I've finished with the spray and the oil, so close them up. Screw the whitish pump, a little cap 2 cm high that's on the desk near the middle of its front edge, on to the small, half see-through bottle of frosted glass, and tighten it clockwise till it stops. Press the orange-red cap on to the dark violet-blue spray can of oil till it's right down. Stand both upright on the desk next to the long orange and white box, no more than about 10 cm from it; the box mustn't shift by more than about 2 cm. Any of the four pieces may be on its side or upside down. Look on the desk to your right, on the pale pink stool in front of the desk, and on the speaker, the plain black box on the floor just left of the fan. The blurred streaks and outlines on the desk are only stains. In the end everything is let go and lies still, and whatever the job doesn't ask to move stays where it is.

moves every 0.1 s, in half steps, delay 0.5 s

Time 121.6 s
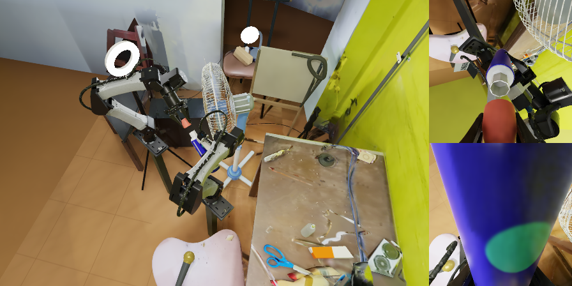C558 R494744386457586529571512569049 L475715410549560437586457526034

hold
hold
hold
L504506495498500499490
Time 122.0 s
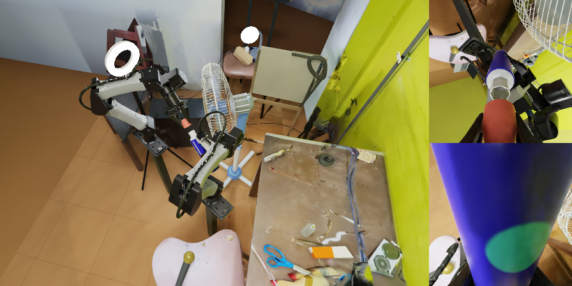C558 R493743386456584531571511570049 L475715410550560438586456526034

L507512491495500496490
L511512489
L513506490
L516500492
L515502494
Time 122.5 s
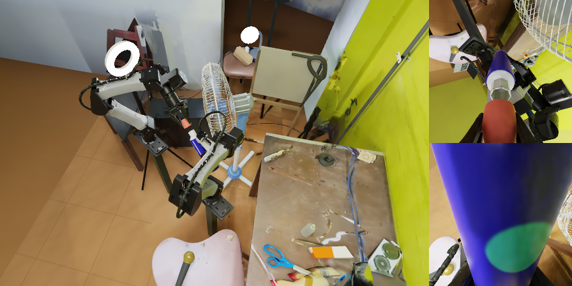C558 R493743386456584531571512570049 L475715410550560437586456526034

L512502494
L511502496
L511502496
L512504494
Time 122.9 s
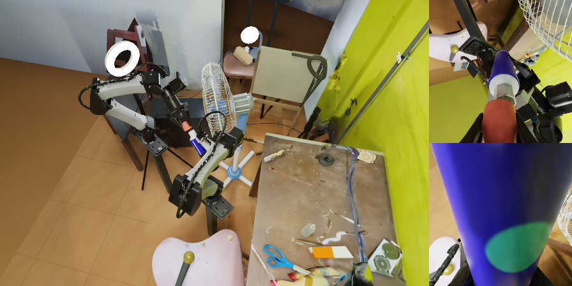C558 R493743386456584531571512570049 L476718408549559436586456526034

L512508491
L511512489
L511512489
L511512489
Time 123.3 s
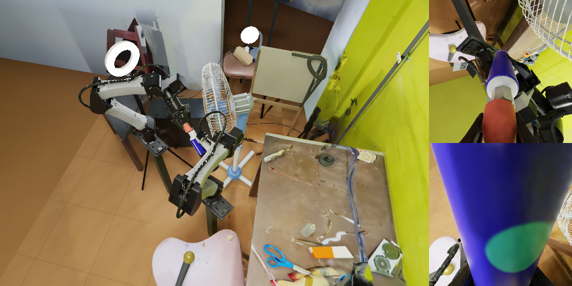C558 R493743386456584531571512570049 L477719407550558436586455527034

L510510490
L510512490
L511512489
L511512489
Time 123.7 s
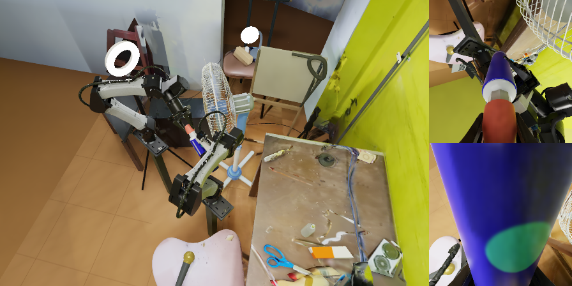C558 R493743386455584531571512570049 L479720405551558437585454526034

L509508492
L507506495
L505502497
L505502497
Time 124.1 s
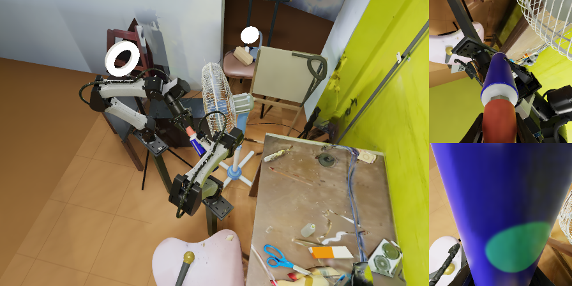C558 R493743386455584531571512570049 L480722404551558437585454527034

L505502497
L505502497
L505502497
L505500497
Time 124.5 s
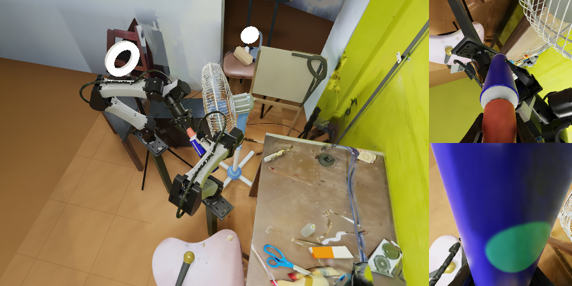C558 R493743386456585530571512570049 L480722403551559437585455527034

L504498498
L502498497
L502498497
L502498497
L502498497
L502498497
L502498497
L502498497
L502498497
R491484518512500507490 L500506497500502503490
R484470533523498513490 L496516499499502507490
R476454547534496519490 L495524496500504510490
R470438560543496526490 L494532495499504514490
R464422568552494531490 L492538494499504517490
R457408578561492535490 L489544491500506520490
R458408576561492535490 L489542491501506518490
R457410573560492534490 L486542492501506518490
R466430560545494527490 L487534494500504516490
R473444550537496521490 L490526497500502513490
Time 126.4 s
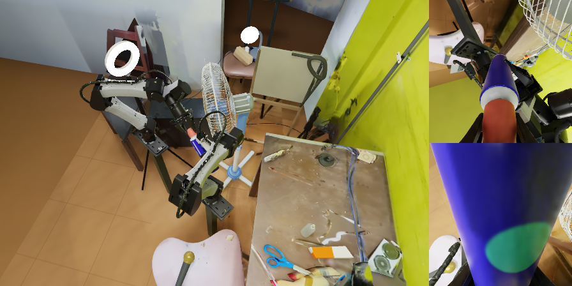C558 R493743386456585530571513569049 L481723403551559437585455527034

R474448549535496523490 L490526497500502513490
R479456540529496518490 L488520499500502510490
R482464532524498514490 L490516500501502508490
R485472526520498510490 L492514501501502508490
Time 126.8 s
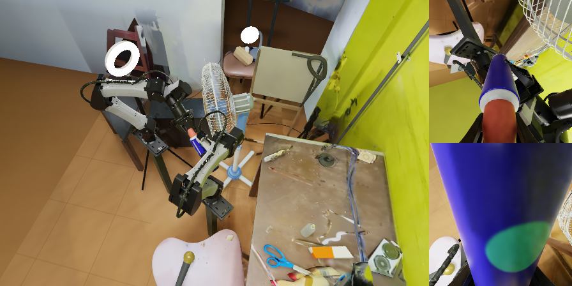C558 R493743386456584531571512569049 L481723403551559437585455527034

R487476523515498510490 L492510501501500506490
R487476523515498510490 L492510501501500506490
R489480517514498508490 L492508501
R492484514511498506490 L493506502
R493488509508498503490 L493504502500500503490
R495492506505500504490 L493502502
R498496503503500502490 L493500502
R496496502 L495500503
R496494502 L493500502
R496496502 L492500504
R496496502 L493500502
R496494502 L493500502
R495494503 L493500502
R495496503 L493500502
R496496502 L493500502
R498496503 L493502502
R498496503 L493502499
R496496502 L494502501
R497496500 L494504501
R499498502 L494504501
L496506499
L497506500
L497506500
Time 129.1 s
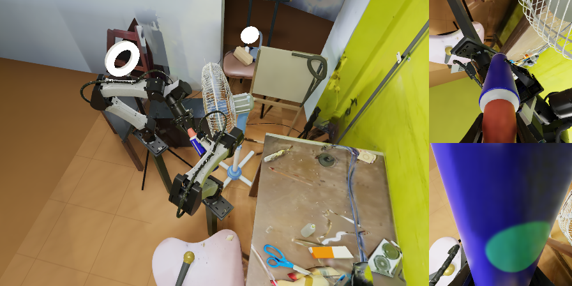C558 R493742386455584531571512569049 L481722403551559437585455527034

L497504500500498503536
L497504500502500501536
L499504502502498501530
R509508492493500492490 L506496502
R510512487489500491490 L509492502501498493500
R510512487490500490490 L510492503502498491500
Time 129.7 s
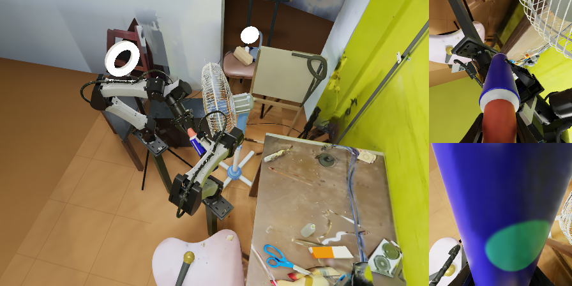C558 R492742387454583531571513570049 L480723403550559436586456526038

R511512489490500490490 L510492503501498493500
R509510489491500493490 L495476522502496491500
R507506491492500494490 L479460542501496493500
R503504492495500496490 L464444553502492491500
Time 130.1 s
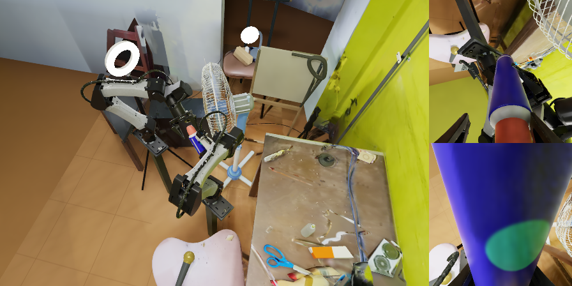C558 R491741389452580536570511570049 L479724403547561436588460526069

R501502496 L450430547501494488500
R503470505511502499490 L436434539504496485500
R509440512524504496490 L429444538504494485500
R516414518536508490490 L435480525494502498500
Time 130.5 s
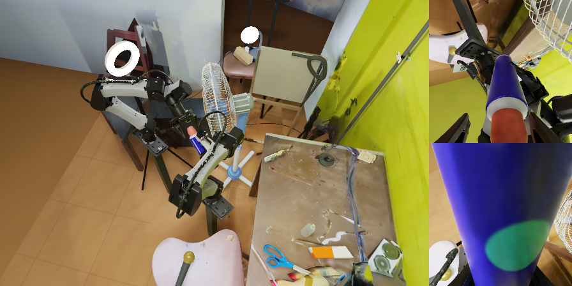C558 R492742388455582534571511570049 L479723406551560439586457529069

R518404519543510488490 L443512511483510509500
R509420515537506491490 L455526495479518514500
R514424514534508489490 L463514476487528513500
R526426515533514488490 L461498459495536509500
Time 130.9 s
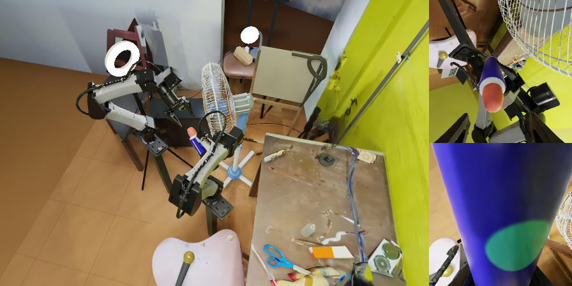C558 R494740387457583534572509569049 L473713417563557447578449536069

R525438517530512488490 L467486461499530504500
R536440516528518484490 L475480473499520502500
R548444517525522481490 L485484483497510500500
R569446516522532479490 L490488490496506502500
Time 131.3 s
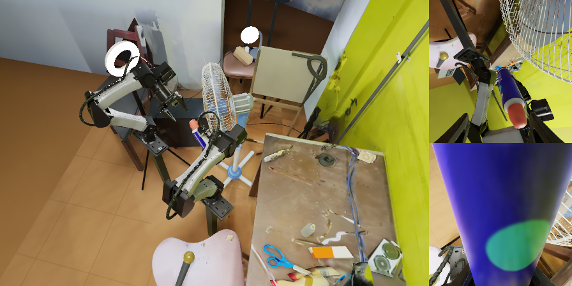C558 R498727389468580550577491563049 L467716421559558445580454538069

R583450517517536478490 L492490491496506502500
R593462515513540480490 L493488492
R604472511508544481490 L496488492
R613480505505546481490 L498490493
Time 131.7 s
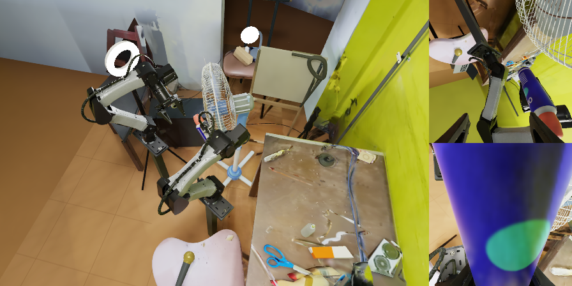C558 R504719390481577561583479552049 L464715418552560439585455528069

R618482502502548481490 L497492495
R621484496502548481490 L498494496
R620484493502548481490 L500496497
R622486487502550481490
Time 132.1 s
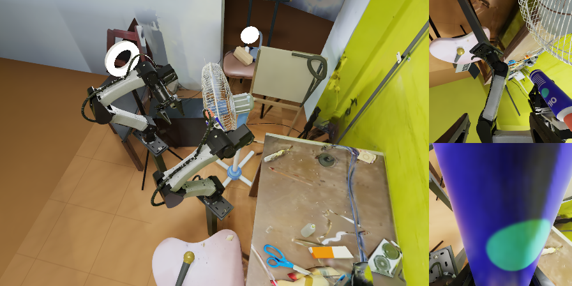C558 R515714390500575566590471533049 L464715417550560438586456527069

R622486484502550481490
R621488479502550481490
R622490474502550481490
R622494469500552480490
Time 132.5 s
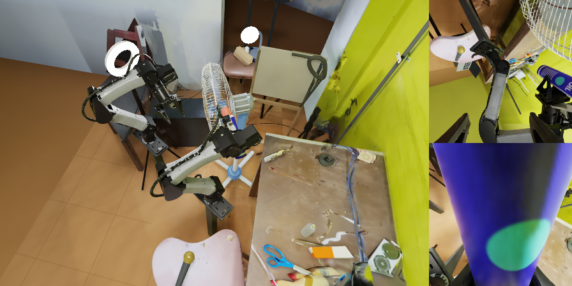C558 R529714389516577562595470512049 L463714416550559437586456526069

R621496466499552482490
R618500460499554482490
R617504455501556483490
R615504451502556481490
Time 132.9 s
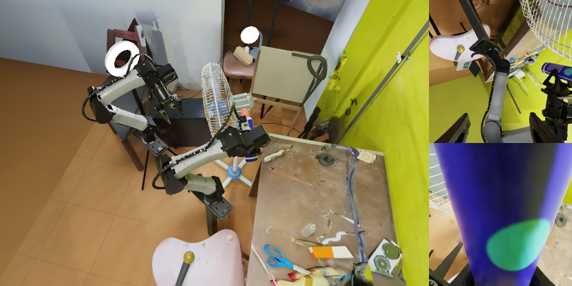C558 R543715385531578554595469490049 L463714416550559436586456526069

R615504448500556480490
R613504444500558480490
R611502440500558477490
R610500434500560477490
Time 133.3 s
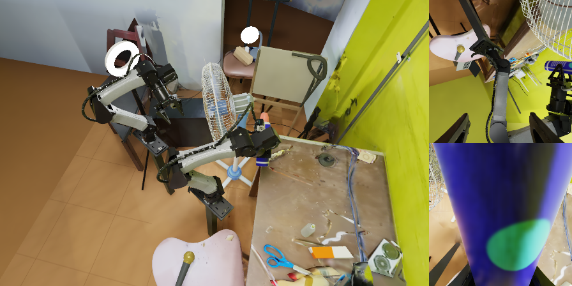C558 R557718380543580542590469469049 L463714416550559436586456526069

R609500430500562474490
R608498427498562473490
R603498424499564472490
R602496422498564470490
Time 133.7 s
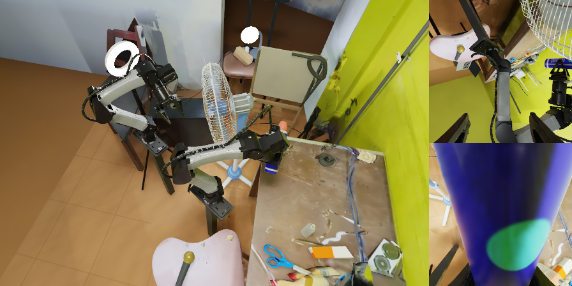C558 R569722372552581528579468448049 L463714416550559436586456526069

R598494422498564468490
R598492422496564466490
R596490420496566463490
R599488420495566461490
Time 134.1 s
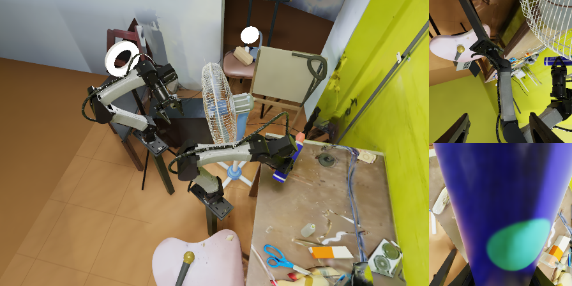C558 R581727363558581511562466429049 L463714416550559436586456526069

R600484421493566457490
R605480422494564452490
R609474423494564447490
R614468427493560441490
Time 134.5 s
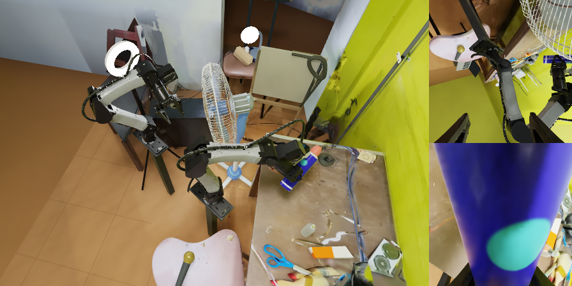C558 R591731355562578493539462416049 L463714416550559436586456527069

R617458426494558437490
R618448428495556432490
R619438426496554428490
R618434425495554422490
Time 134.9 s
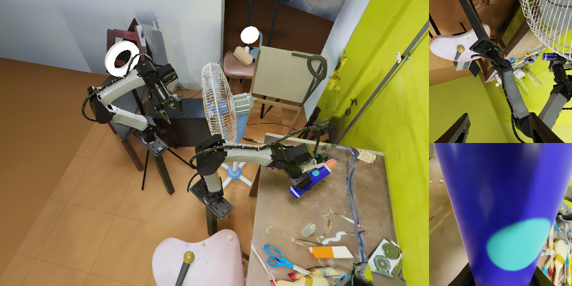C558 R601737347563574474514457411049 L463714416550559436586456527069

R613436424498552419490
R604442419498552419490
R597444416499550418490
R585446414500550416490
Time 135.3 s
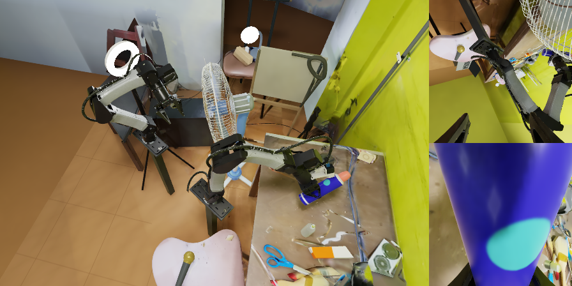C558 R614744340564565459490454412049 L463714416550559436586456527069

R578448414500550413490
R564456413500548413490
R554462412501548412490
R534470415500544416490
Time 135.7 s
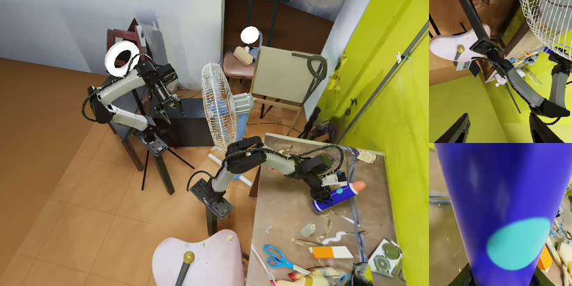C558 R628748332568550446465458416049 L463714416550559436586456527069

R523468422501540422490
R511458435500534429490
R505456448500528439490
R496468456498524450490
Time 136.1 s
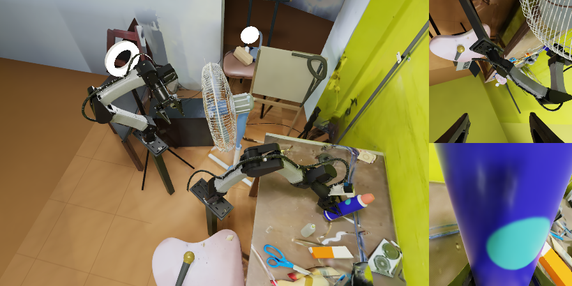C558 R638755323568535435443469424049 L463714416550559436586456527069

R494468465498520460490
R491474470499516469490
R491482473500514474490
R491488473500514477490
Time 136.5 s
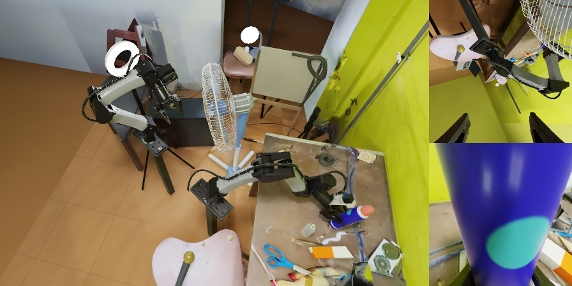C558 R641759316565521427429484431049 L463714416550559436586456527069

R490494474499512479490
R490492474499512482490
R489498476500512484490
R489502476498512486490
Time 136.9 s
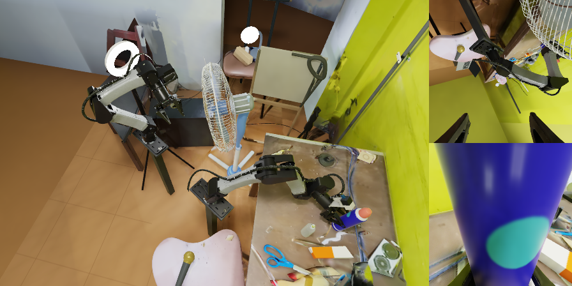C558 R642760315565516425426490433049 L463714416550559436586456527069

R489508476498512486490
R489512476499510489490
R487512477499510492490
R486510479499510494490
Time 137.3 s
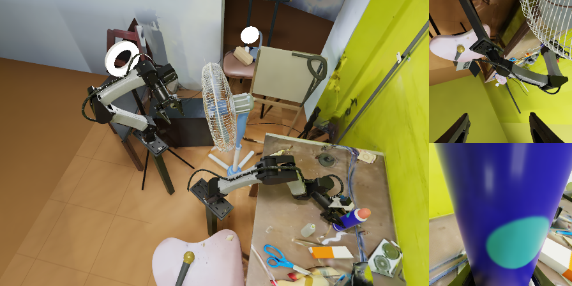C558 R642760315565514425425493434049 L463714416550559436586456527069

R486510479499510494490
R486512479499510494490
R486512479499510494490
R487510477499510494490
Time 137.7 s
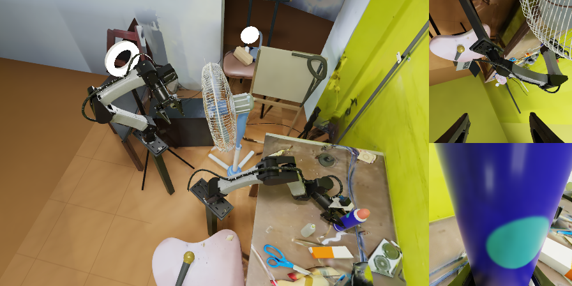C558 R642760315564511424424495435049 L463714416550559436586456527069

R486510479500508497490
R488510483498506499490
R488510486499506502490
R492510491
R492510497498502506490
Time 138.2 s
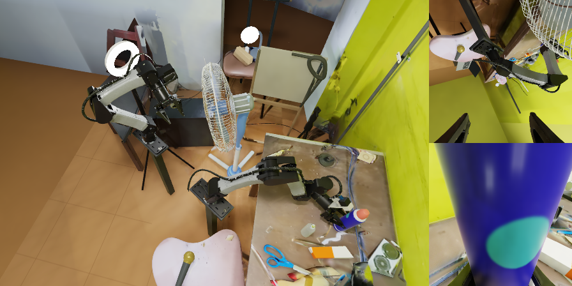C558 R642760314564510424424497435049 L463714416550559436586456527069

R494508498498502506490
R494508498498502506490
R494508498
R496508499
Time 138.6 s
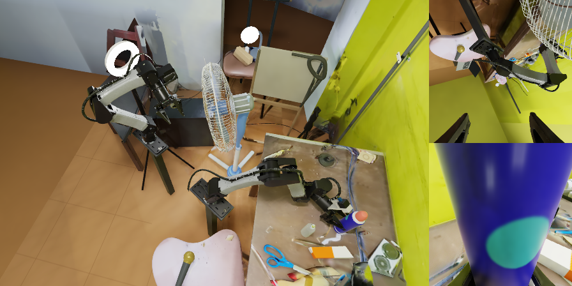C558 R642760312563508422422499437049 L463714416550559436586456527069

R496508499
R496508499
R497508500
R497508500
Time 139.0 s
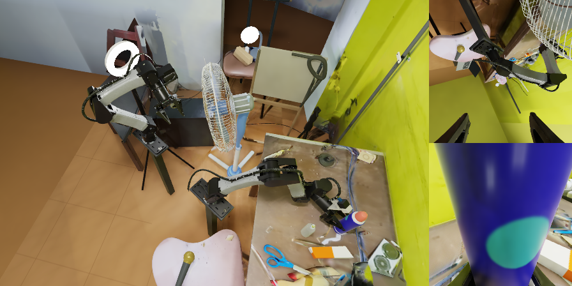C558 R641760312562508422422499438049 L463714416550559436586456527069

R497508500
R497508500
R499508502
R500508500
R500508500
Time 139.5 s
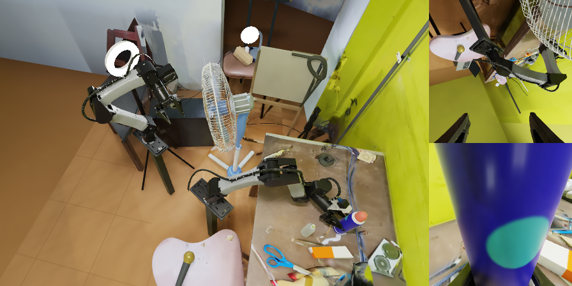C558 R641760312562508422422499438049 L463714416550559436586456527069

R500508500
R500506500502500504540
R500504500502500504540
R486498524501500506538
R482470549501500493507
R489448553500500484500
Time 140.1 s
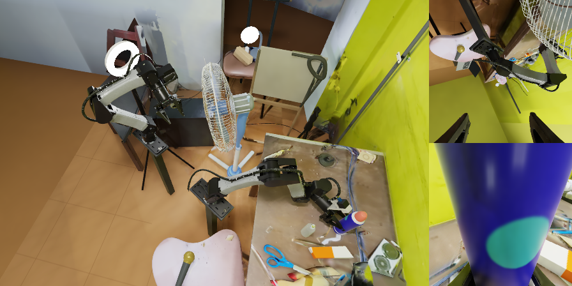C558 R641760312562508422422498438049 L463714416550559436586456527069

R496432563500496480500
R497432562499496482500
R495432558500494480500
R500432551500494480500
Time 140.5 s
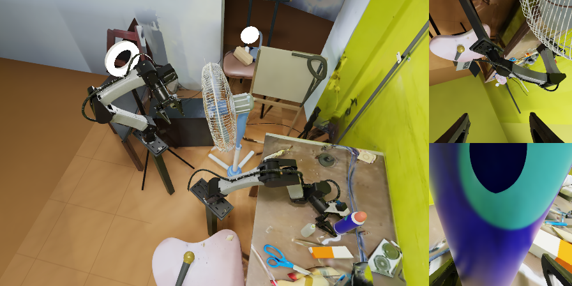C558 R636768310557516419420486441092 L463714416550559436586456527069

R503432545502494478500
R512434537503494477500
R513434536503494477500
R513434536504494475500
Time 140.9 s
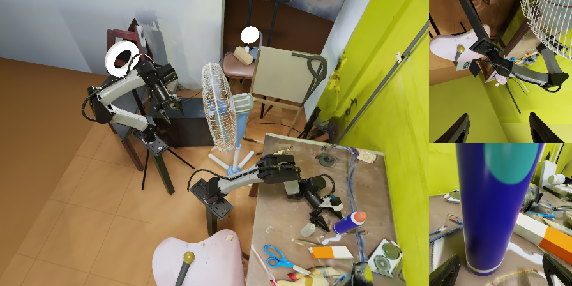C558 R631768317555515418420483443092 L463714416550559436586456527069

R510434539503494477500
R509434540506492477500
R512434540506492477500
R517434534506492477500
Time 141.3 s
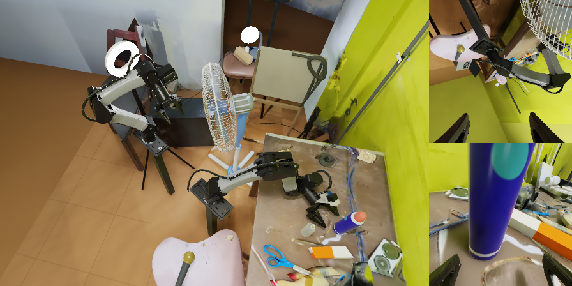C558 R629767319554515417419480444092 L463714416550559436586456527069

R521434529505492474500
R523434526507492472500
R523434526507492472500
R523434526507492472500
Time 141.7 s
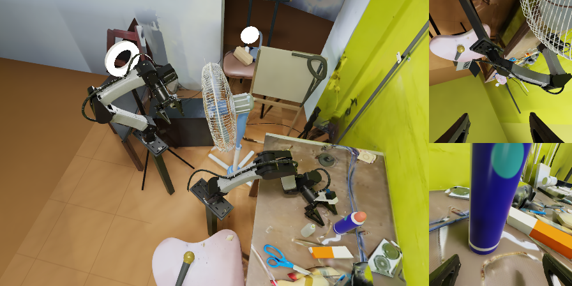C558 R627767321553515416419478445092 L463714416550559436586456527069

R523434526507492472500
R521436522507492472500
R519446515507494475500
R515464507505496481500
R510484503504498488500
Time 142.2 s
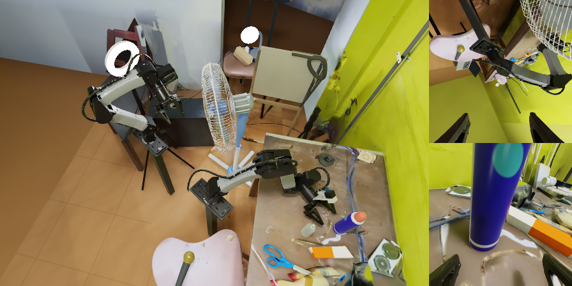C558 R627767322553515417420477445092 L463714416550559436586456527069

R508496503502498494500
R506498502
R504498501
hold
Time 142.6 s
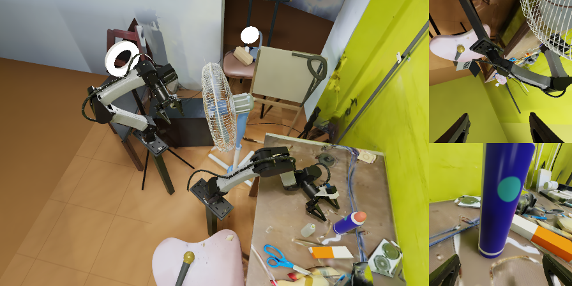C558 R629759325556511418419486443092 L463714416550559436586456527069

hold
hold
hold
R500504500
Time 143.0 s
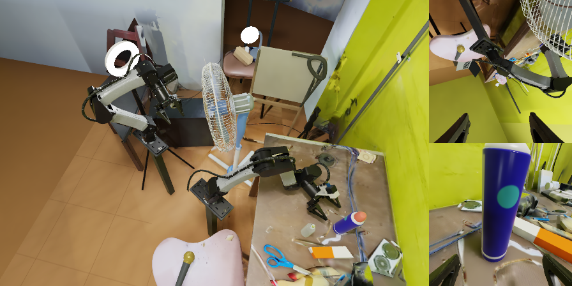C558 R629759325557511419419488442092 L463714416550559436586456527069

R500504500
R500504500
R498506499
R498506499
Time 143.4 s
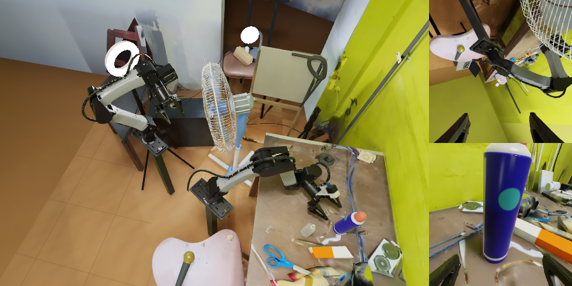C558 R630758325557511419419489442092 L463714416550559436586456527069

R498506499
R498506499
R498506499
R498506499
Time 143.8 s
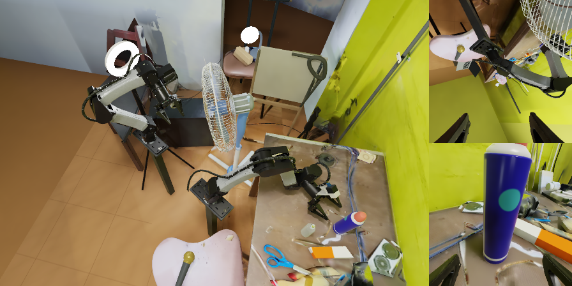C558 R630758325557510419419489442092 L463714416550559436586456527069

R498506499
R498506499
R498504499
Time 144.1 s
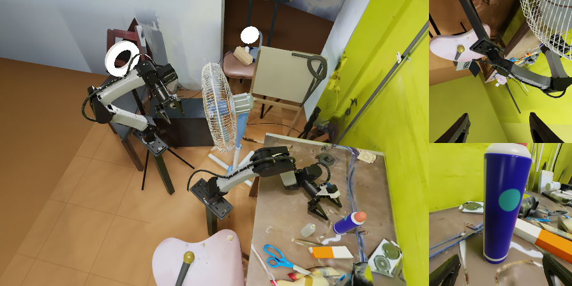C558 R630758325557510419419489442092 L463714416550559436586456527069

done
